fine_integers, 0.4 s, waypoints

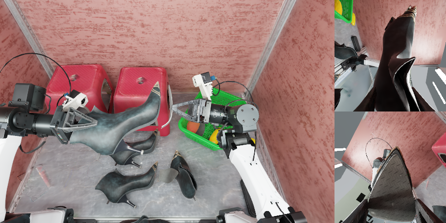R 241 -96 462, 6 99 14, 62 7 -78, 65. L 177 124 451, 1 -99 -12, -8 -12 99, 49. Camera -121 -69 891, 63 -1 -78, 0 -100 1
24064,-9611,46187,-13885,-4324,-5993,6528,17682,12430,45099,16903,-623,667,4915

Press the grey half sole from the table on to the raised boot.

24922,-8349,45861,-14102,-4013,-5806,6040,17683,12430,45098,16904,-615,659,563
